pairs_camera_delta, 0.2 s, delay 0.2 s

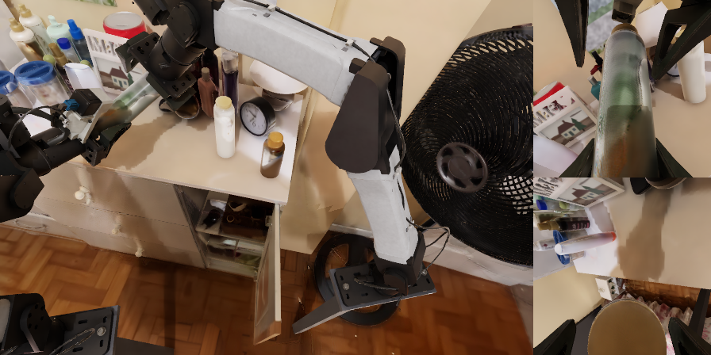R -231 -177 519, -66 18 72, 61 69 39, 83. L -294 -117 519, 47 -56 68, 68 72 13, 46. Camera 557, 9 -57 -82

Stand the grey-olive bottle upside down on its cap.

R: position x=+1 y=+0 z=+0 rotation rx=+0.0 ry=+0.4 rz=-0.3 grip=+9 | L: position x=+0 y=+0 z=+0 rotation rx=+0.0 ry=+0.1 rz=+0.1 grip=-45
